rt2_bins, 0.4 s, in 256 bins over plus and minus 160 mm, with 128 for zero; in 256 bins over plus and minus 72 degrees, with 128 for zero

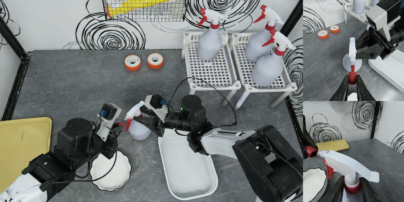R 354 33 153, 25 95 -16, 97 -26 -3, 32. L 289 91 199, 68 -52 -51, -60 -80 3, 15. Camera 6 1 845, 50 -1 -87, -2 -100 0

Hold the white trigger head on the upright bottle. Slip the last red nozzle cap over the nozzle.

0 128 128 128 128 128 128 183 128 128 129 128 128 128 233
